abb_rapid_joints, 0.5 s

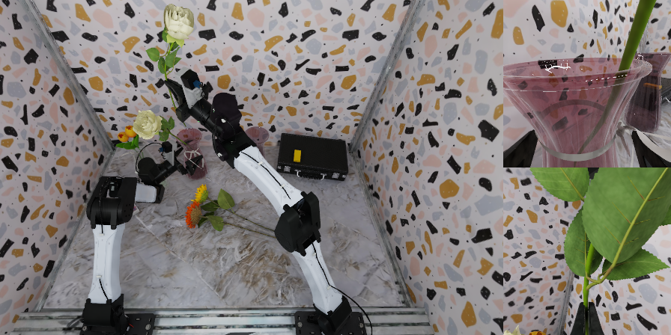R joints 40 131 137 17 -15 -6, 474 138 514, 52 77 38, 76 -62 21, 3. L joints -4 143 81 72 42 -7, 591 155 141, 69 -71 15, -72 -69 0, 97. Camera -132 -60 888, 65 -2 -76, -1 -100 2
T_ROB_R: MoveAbsJ [39.9,131.0,137.3,16.8,-15.5,-6.0], vmax, fine, tool0;
T_ROB_R: g_MoveTo 3.4;
T_ROB_L: MoveAbsJ [-3.8,142.7,81.2,72.4,42.3,-7.1], vmax, fine, tool0;
T_ROB_L: g_MoveTo 97.4;

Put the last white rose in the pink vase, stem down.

T_ROB_R: MoveAbsJ [39.7,133.3,139.8,14.5,-15.8,-6.0], vmax, fine, tool0;
T_ROB_R: g_MoveTo 0.0;
T_ROB_L: MoveAbsJ [-3.8,142.7,81.4,71.0,41.7,-6.2], vmax, fine, tool0;
T_ROB_L: g_MoveTo 58.0;
